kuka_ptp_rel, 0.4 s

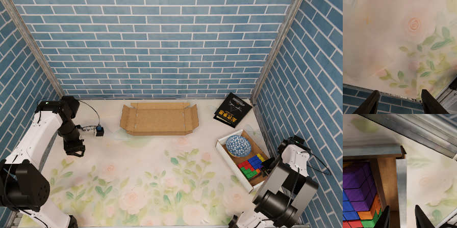R joints -40 91 62 -60 0 25, 206 -480 67, -1 0 -100, -91 -41 1, 34. L joints 0 97 92 -85 -1 69, 302 306 168, -1 1 -100, -94 -35 1, 60. Camera -119 -62 895, 64 -1 -77, -1 -100 0

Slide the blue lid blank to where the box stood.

R: PTP_REL {A1 -0.45, A2 -0.07, A3 1.00, A4 -1.61, A5 -0.26, A6 -0.01}
R: GRIP(35.1)
L: GRIP(60.2)
